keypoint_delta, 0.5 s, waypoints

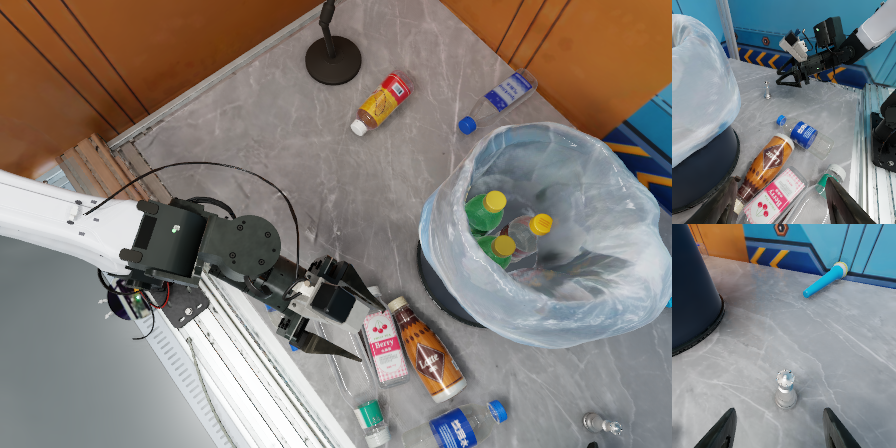R 378 659 -138, 42 40 82, 89 1 -46, 60. L 31 529 31, 85 31 -44, -45 -2 -89, 62. Camera 747, 0 96 30, 100 0 0

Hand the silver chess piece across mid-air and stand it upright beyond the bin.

R499504498507503496498504498 L500500500502500504498500496
